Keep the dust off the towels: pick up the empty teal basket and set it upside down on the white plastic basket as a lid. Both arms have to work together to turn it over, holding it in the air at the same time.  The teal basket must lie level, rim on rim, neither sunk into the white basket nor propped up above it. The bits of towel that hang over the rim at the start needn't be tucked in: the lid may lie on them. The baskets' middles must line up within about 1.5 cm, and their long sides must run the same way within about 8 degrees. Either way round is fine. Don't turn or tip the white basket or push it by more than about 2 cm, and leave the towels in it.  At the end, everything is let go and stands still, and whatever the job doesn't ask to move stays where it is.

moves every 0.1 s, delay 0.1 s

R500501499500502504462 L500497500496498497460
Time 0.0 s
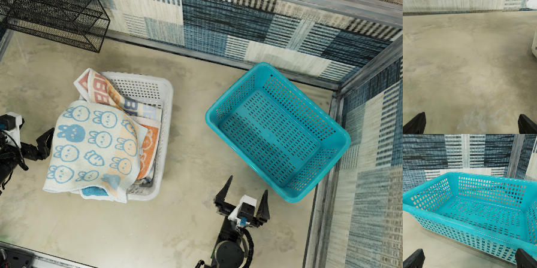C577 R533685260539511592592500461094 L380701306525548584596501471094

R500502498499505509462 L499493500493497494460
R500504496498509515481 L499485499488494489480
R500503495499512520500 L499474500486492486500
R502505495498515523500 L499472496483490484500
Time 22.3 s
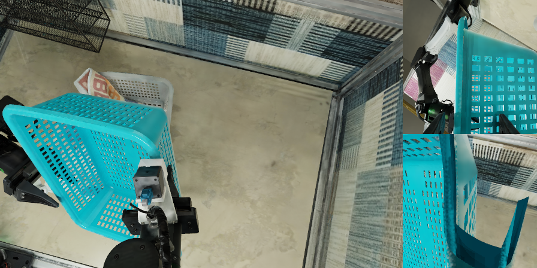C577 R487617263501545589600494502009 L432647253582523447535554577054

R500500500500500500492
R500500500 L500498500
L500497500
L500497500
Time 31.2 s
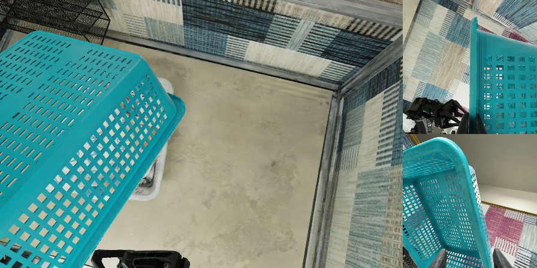C577 R474590234455425548587452505049 L428608286600503506500410543006

R492564545469501495500 L497485506517496496494
R500567546467502496500 L496486507518496496494
R509567546465504497500 L495485508520495496494
R510558540469504497500 L495485508519495496494
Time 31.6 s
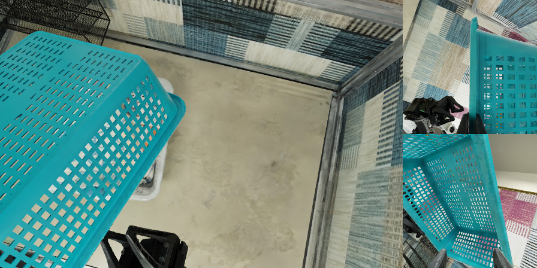C577 R473602242453437561586452516049 L428609287600502507499408540006

R516550538468504501500 L495487509519495496494
R519546537466504504500 L495488510520495496494
R522543538463504507500 L495491512520494497494
R522538537463504509500 L494493513520494497494
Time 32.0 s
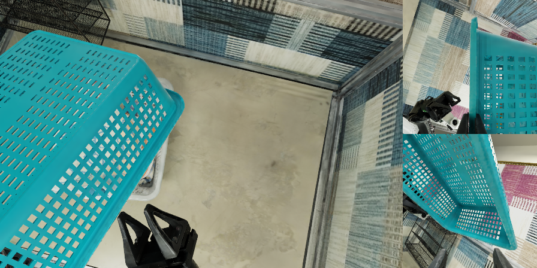C577 R477608247455448573587457523049 L427611288600501508498407537006

R518535537463504508500 L494497516520494497494
R515538538462504507500 L494501518520493497494
R511548537461504505500 L494505520520493497494
R510558537459504503500 L494508521520492498494
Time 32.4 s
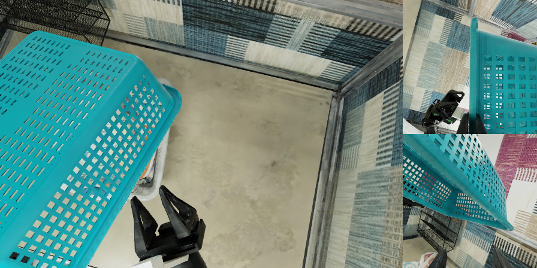C577 R481610254459463583590471532049 L426616291600501510498405532006

R511571534458504500500 L493510523520492498494
R514575530459504498500 L492511524520491498494
R512562520468503498500 L493502520519492498494
R513560517469503496500 L493504521519492498494
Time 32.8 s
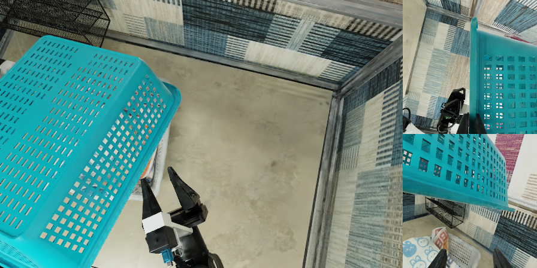C577 R483623262460488591591483538049 L425625295599501512498404529006

R515558515470503495500 L492507522520491498494
R514547512475503495500 L493503519519492498494
R517551512474502493500 L492510522518491499494
R519553512473501492500 L491512524519490499494
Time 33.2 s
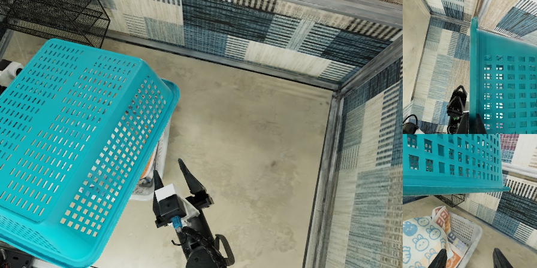C577 R486633267462508592592489539049 L424633298599501515497403526006

R519547511476501492500 L491509522519491499494
R516545511476500493500 L490514524518490499494
R513541510477498493500 L490516525518490500494
R514538513477497493500 L488520526519489500494
